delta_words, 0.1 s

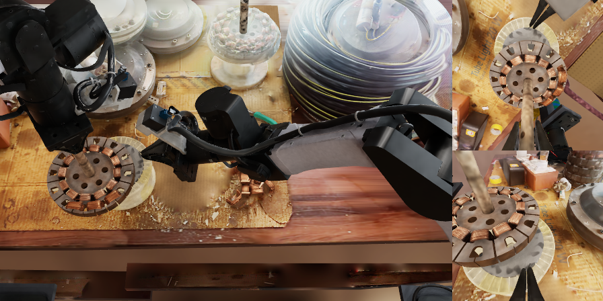R -139 678 381, -91 40 11, 12 0 99, 0. L -231 563 336, -2 100 0, 55 1 -83, 15. Camera 751, 0 87 50, 100 0 0

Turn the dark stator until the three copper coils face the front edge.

R right 3 down 7 tipright 2 L right 8 up 2 away 5 ccw 22 tipright 2 close 15
